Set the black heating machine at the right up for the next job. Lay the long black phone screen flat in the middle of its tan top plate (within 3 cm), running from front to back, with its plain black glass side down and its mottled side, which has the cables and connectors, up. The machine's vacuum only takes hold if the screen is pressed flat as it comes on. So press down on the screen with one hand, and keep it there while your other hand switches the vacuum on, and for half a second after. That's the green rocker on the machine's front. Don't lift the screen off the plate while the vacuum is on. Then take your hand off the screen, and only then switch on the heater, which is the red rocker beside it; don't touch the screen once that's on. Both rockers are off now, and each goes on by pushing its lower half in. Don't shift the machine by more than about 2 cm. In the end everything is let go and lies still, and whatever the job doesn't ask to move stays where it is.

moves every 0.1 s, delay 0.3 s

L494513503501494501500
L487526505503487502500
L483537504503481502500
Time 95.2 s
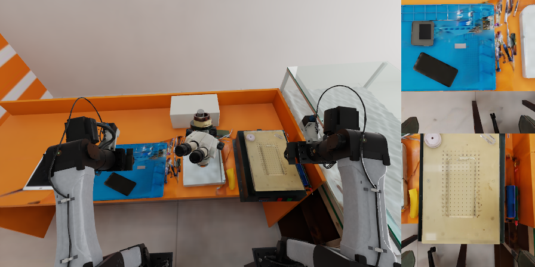C550 R579633335499588547600501501092 L426635331498588547600500503092

L480538501503478503500
L483529499503480503500
L483529499503480503500
L481531501504479504500
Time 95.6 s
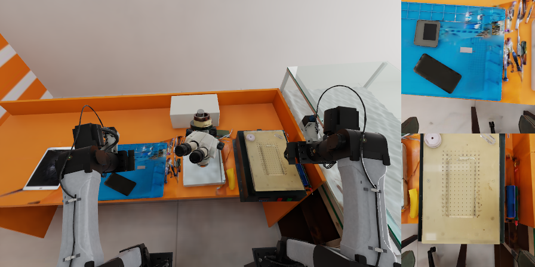C550 R579633335499588547600501501092 L422644335492586550599501514092

L483528500503481503500
L482530499503480503500
L481531502504479504500
L483529500503481504500
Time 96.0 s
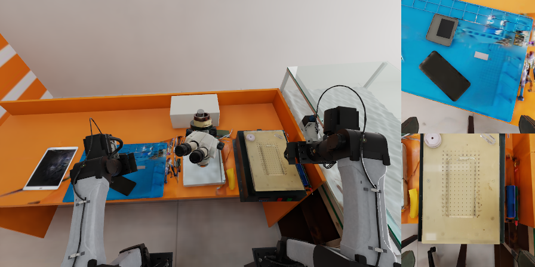C550 R579633335499588547600501501092 L417656337480584551594503533092

L482530499503480504500
L480534501503479504500
L483534500501481503500
L483537499501480503500
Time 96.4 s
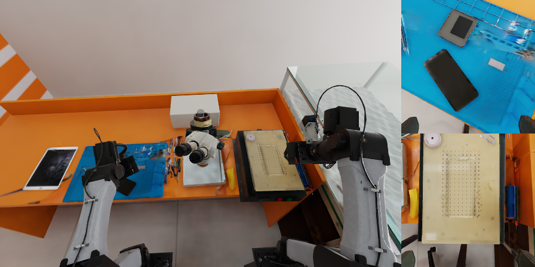C550 R579633335499588547600501501092 L412665339469581550587503550092

L481537501503478504500
L482534499502480503500
L482536497501480503500
L483532499502480504500
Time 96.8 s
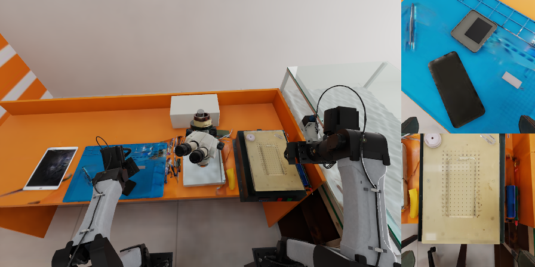C550 R579633335499588547600501501092 L407676342457577547576502565092

L484532498501481504500
L489523495500486503500
L490518495501488503500
L491515498502489503500
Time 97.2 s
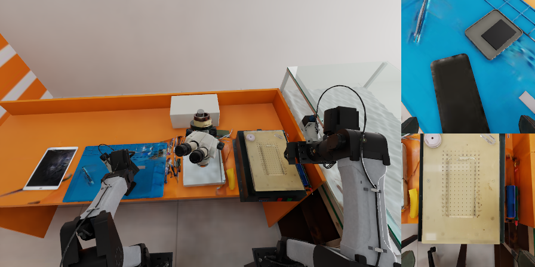C550 R579633335499588547600501501092 L402687344448575541563501578092

L491517497501490503500
L493516496500491503500
L494513495500492503500
L495511496500493503500
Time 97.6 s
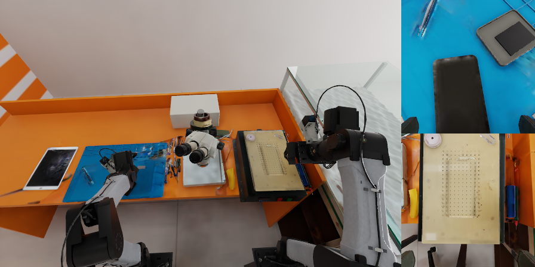C550 R579633335499588547600501501092 L399693345443573536553500585092

L495511496499493502500
L496511496499494502500
L495510498500494503500
L496505499500496503500
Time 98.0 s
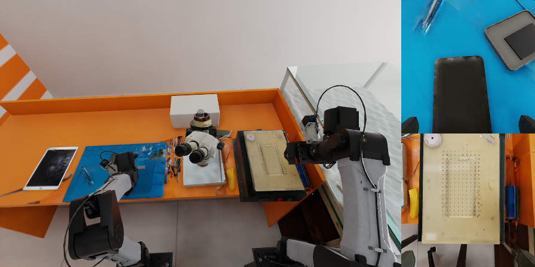C550 R579633335499588547600501501092 L397697345440573533547499588092

L497503497499497502500
L498501497499498502500
L499501498
L499501498
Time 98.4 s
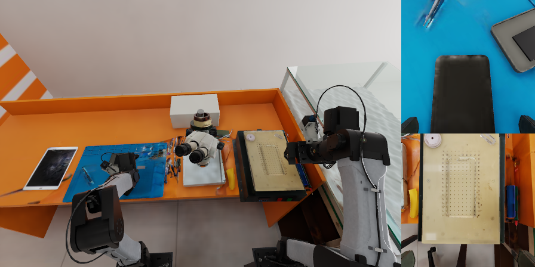C550 R579633335499588547600501501092 L396699345438572531544499590092

L498501498
L499501498
hold
hold
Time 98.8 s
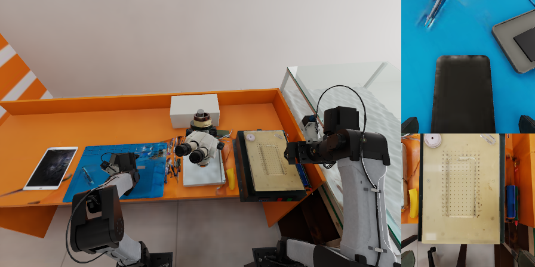C550 R579633335499588547600501501092 L396699345437572530543500590092

hold
hold
L495505501
L489509502
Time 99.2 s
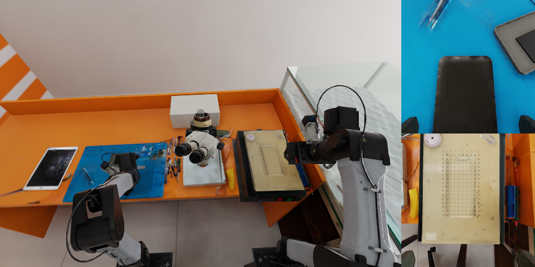C550 R579633335499588547600501501092 L396699344436571529542501591092

L486512503
L484513501
L485515502
L487517503
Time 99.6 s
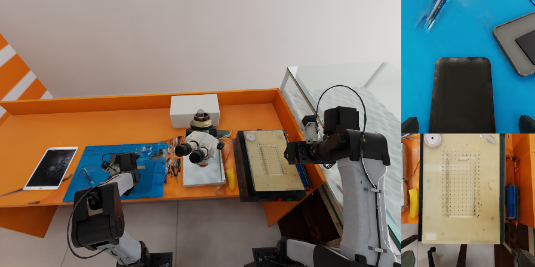C550 R579633335499588547600501501092 L395701346436571530542500591092

L491516503499503498500
L493513502499503498500
L496508501500502498494
L498508499499502498494
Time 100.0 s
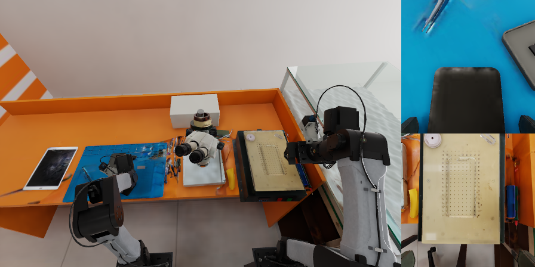C550 R579633335499588547600501501092 L390705347435570529541501591092

L499508498499502497489
L499508498498502497489
L500508498498502497489
L500507498499502497489
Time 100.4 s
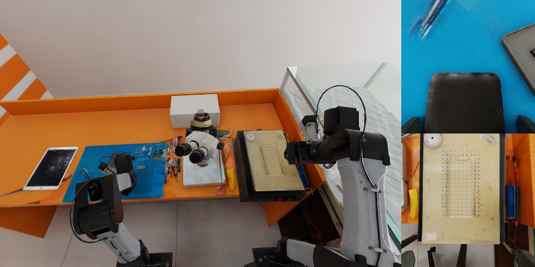C550 R579633335499588547600501501092 L389706348434569530541500591085

L501507498499502497489
L501508498498502497489
L501508498498502497494
L501507498498502497494
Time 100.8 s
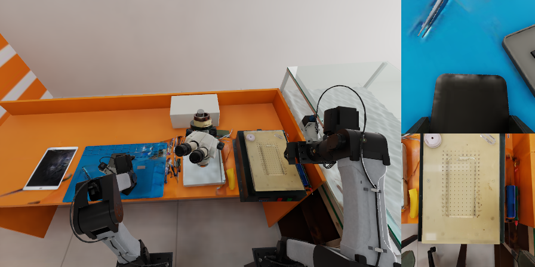C550 R579633335499588547600501501092 L388706348434569530541500591072

L502501497498501497494
L504495497499501498504
L508488496
L513482495
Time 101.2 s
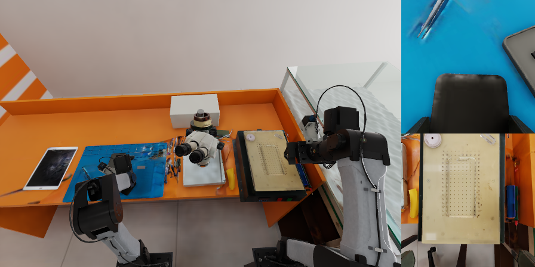C550 R579633335499588547600501501092 L388706348434569530542500591072

L511483497
L507485501503500500500
L505486503504500501500
L504486504504500501500
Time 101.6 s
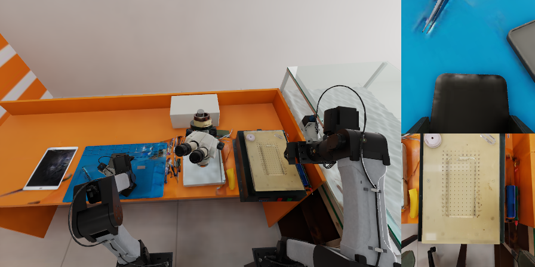C550 R579633335499588547600501501092 L389706345436572528542503591072

L504486504504500501500
L504486504504500502500
L503487505504500502500
L500488504504499502500
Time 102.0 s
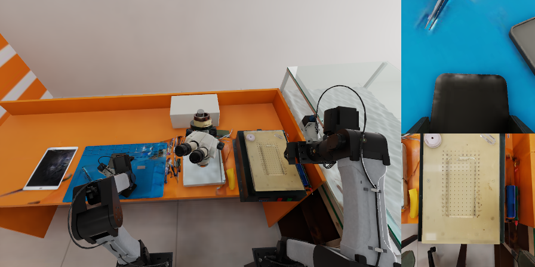C550 R579633335499588547600501501092 L390706344437573527542503591072

L498491503503498502500
L498494501
L498496501
L497497500
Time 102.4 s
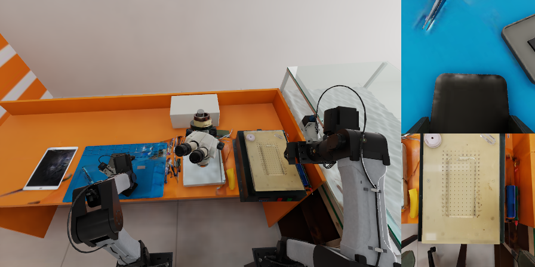C550 R579633335499588547600501501092 L392703345438572529543501590072

L497497501
L498497501
L498497501
L499498502
